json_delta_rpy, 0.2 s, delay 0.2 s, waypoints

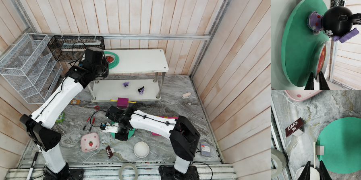R 180 11 107, 1 23 -97, 99 -14 -3, 17. L 482 82 378, 87 -17 -46, 45 -9 89, 9. Camera -118 -57 882, 63 -2 -78, -2 -100 1

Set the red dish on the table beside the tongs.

{"right": {"position": {"x": 0.1, "y": -0.4, "z": -0.2}, "rotation": {"roll": -0.1, "pitch": 0.3, "yaw": 0.4}, "grip": 0.19}, "left": {"position": {"x": 5.2, "y": 1.8, "z": 0.2}, "rotation": {"roll": 0.1, "pitch": -0.5, "yaw": 0.6}, "grip": 0.00}}
